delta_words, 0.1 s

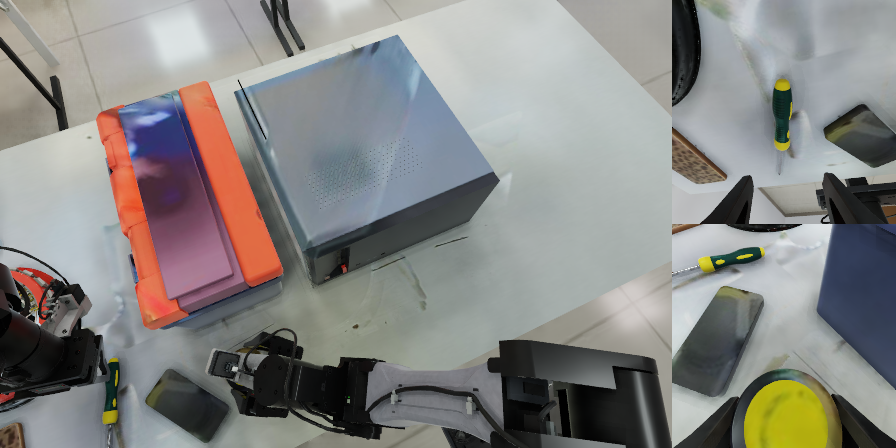R -148 661 38, -77 61 18, 21 -2 98, 67. L -373 613 22, 5 97 -22, 98 0 21, 53. Camera 713, 0 91 41, 100 0 0

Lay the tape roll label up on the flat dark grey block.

R left 45 up 25 near 16 tipleft 4 close 41 L open 1
